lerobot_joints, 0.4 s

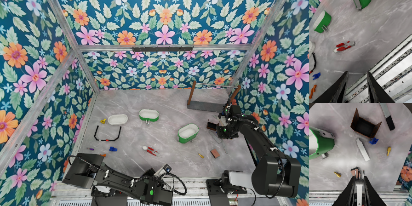R joints -6 74 55 -59 -2 -7, 246 -325 118, 18 1 -98, 3 -100 0, 21. L joints -102 82 41 -48 -42 -50, 64 73 76, 64 -16 -75, -64 -66 -41, 40. Camera -114 71 888, 63 0 -78, -2 -100 -1
{"right_j1.pos": -6.1, "right_j2.pos": 74.4, "right_j3.pos": 54.6, "right_j4.pos": -59.1, "right_j5.pos": -2.4, "right_j6.pos": -7.1, "right_grip.pos": 22, "left_j1.pos": -101.8, "left_j2.pos": 82.0, "left_j3.pos": 41.5, "left_j4.pos": -47.7, "left_j5.pos": -41.9, "left_j6.pos": -50.1, "left_grip.pos": 43}

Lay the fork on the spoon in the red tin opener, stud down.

{"right_j1.pos": 8.6, "right_j2.pos": 71.9, "right_j3.pos": 53.7, "right_j4.pos": -59.4, "right_j5.pos": 0.6, "right_j6.pos": 1.1, "right_grip.pos": 0, "left_j1.pos": -101.8, "left_j2.pos": 82.0, "left_j3.pos": 41.5, "left_j4.pos": -47.7, "left_j5.pos": -41.9, "left_j6.pos": -50.1, "left_grip.pos": 43}
